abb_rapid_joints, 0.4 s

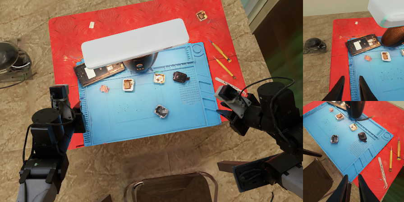R joints 13 48 32 -36 -17 -22, 220 -203 108, 49 42 -76, 65 -76 0, 23. L joints -15 73 36 -3 1 -2, 347 219 103, 72 -21 -66, -25 -97 3, 32. Camera 140 37 817, 22 -6 -97, -27 -96 0
T_ROB_R: MoveAbsJ [13.0,48.1,31.7,-36.0,-16.7,-21.7], vmax, fine, tool0;
T_ROB_R: g_MoveTo 23.5;
T_ROB_L: MoveAbsJ [-15.3,73.0,36.1,-3.3,0.9,-2.2], vmax, fine, tool0;
T_ROB_L: g_MoveTo 32.5;

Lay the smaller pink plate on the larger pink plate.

T_ROB_R: g_MoveTo 24.5;
T_ROB_L: MoveAbsJ [-9.7,68.2,38.2,-19.7,5.8,6.0], vmax, fine, tool0;
